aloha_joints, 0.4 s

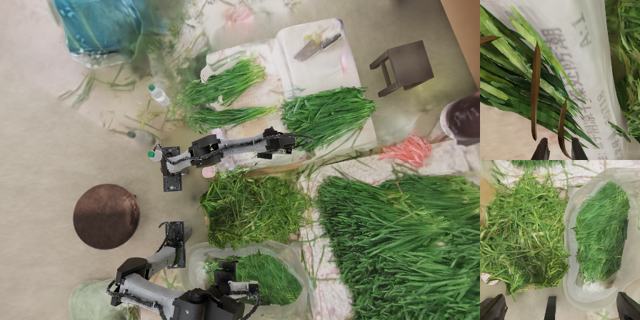R joints -13 78 98 -84 -6 -12, 278 -225 580, 45 -1 -89, -1 -100 0, 93. L joints 8 131 109 -69 0 19, 436 234 319, -1 0 -100, -20 -98 1, 21. Camera 305 109 1439, 2 7 -100, 100 -7 1
[0.132, 2.293, 1.909, -1.203, -0.001, 0.336, 0.22, -0.236, 1.361, 1.711, -1.460, -0.101, -0.204, 1.00]

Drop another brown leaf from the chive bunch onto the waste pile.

[0.127, 2.296, 1.862, -1.139, -0.001, 0.331, 0.24, -0.236, 1.361, 1.711, -1.460, -0.101, -0.204, 1.00]
